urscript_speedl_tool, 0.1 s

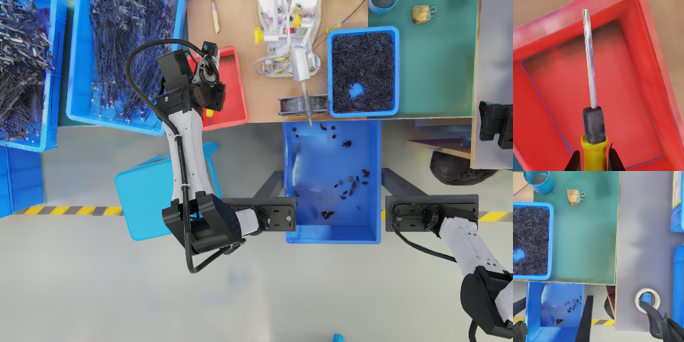R 330 709 27, -3 88 47, 100 -1 7, 92. L -259 946 80, 5 98 21, 98 0 -21, 17. Camera 1032, -15 98 -13, 99 16 0

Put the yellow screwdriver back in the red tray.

speedl(in_tool([0.000, 0.000, 0.000, 0.00, 0.00, 0.00]), a=5) # right
rq_move(0) # right
speedl(in_tool([-0.021, 0.003, 0.095, 0.00, 0.00, 0.00]), a=5) # left
rq_move(255) # left
